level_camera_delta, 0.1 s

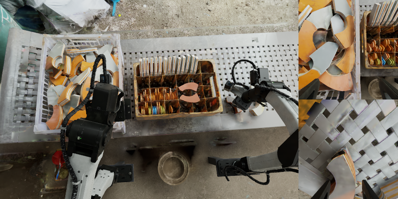R 467 863 207, -5 100 4, 63 0 77, 51. L -119 603 132, -3 87 48, 100 1 5, 94. Camera 914, 2 97 24, 100 -2 0

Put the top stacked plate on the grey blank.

R498500501500501503499 L500500500
